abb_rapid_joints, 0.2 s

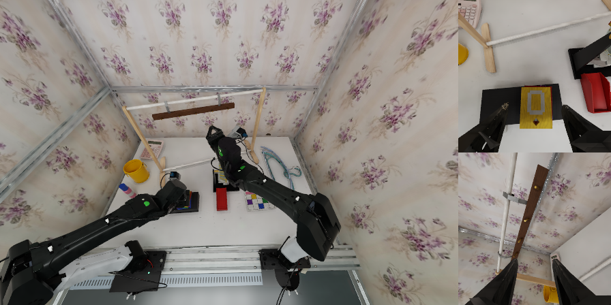R joints 42 93 72 19 23 71, 419 -8 360, 94 33 0, 11 -33 -94, 52. L joints -45 65 43 -37 -25 -36, 245 163 132, 63 -1 -78, -2 -100 0, 81. Camera -56 -60 791, 64 -2 -77, -2 -100 1
T_ROB_R: MoveAbsJ [42.5,92.5,72.4,19.3,23.3,70.6], vmax, fine, tool0;
T_ROB_R: g_MoveTo 52.4;
T_ROB_L: MoveAbsJ [-45.0,65.3,43.3,-37.5,-25.3,-36.2], vmax, fine, tool0;
T_ROB_L: g_MoveTo 81.1;

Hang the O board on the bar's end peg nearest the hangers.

T_ROB_R: MoveAbsJ [39.5,87.6,65.9,23.8,16.6,56.3], vmax, fine, tool0;
T_ROB_R: g_MoveTo 55.8;
T_ROB_L: MoveAbsJ [-45.3,65.6,43.4,-37.3,-25.8,-36.4], vmax, fine, tool0;
T_ROB_L: g_MoveTo 81.6;
